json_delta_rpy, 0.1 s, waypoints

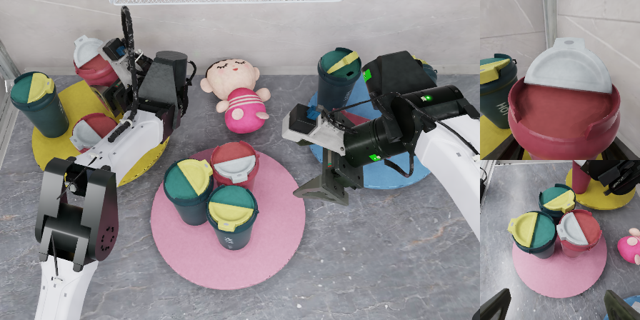R 359 -83 233, 6 74 -67, 100 -9 -1, 93. L 623 290 140, 53 83 -18, 84 -54 0, 76. Camera -4 -6 866, 51 3 -86, 1 -100 -2

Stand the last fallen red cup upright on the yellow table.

{"right": {"position": {"x": -0.7, "y": 0.2, "z": 0.1}, "rotation": {"roll": 0.8, "pitch": 0.6, "yaw": 0.2}, "grip": 1.00}, "left": {"position": {"x": 0.2, "y": -1.1, "z": 2.7}, "rotation": {"roll": -0.3, "pitch": -0.6, "yaw": 0.0}, "grip": 0.57}}
